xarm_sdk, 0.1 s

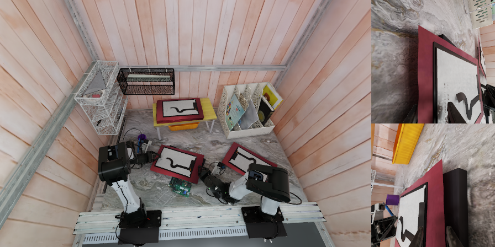R 238 -14 42, 84 36 -40, -18 -51 -84, 26. L 330 242 24, 31 -82 -49, -20 -56 81, 32. Camera -104 103 896, 62 -4 -78, -4 -100 2
right.set_servo_cartesian([237.7, -13.7, 42.4, -115.6, -21.2, -56.9])
right.set_gripper_position(240)
left.set_servo_cartesian([329.6, 242.4, 24.3, 121.1, -19.7, 9.3])
left.set_gripper_position(296)

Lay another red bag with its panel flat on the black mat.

right.set_servo_cartesian([236.3, -36.3, 20.4, -121.0, -26.4, -56.3])
right.set_gripper_position(239)
left.set_servo_cartesian([332.9, 280.0, 52.4, 129.4, -31.1, 11.4])
left.set_gripper_position(268)
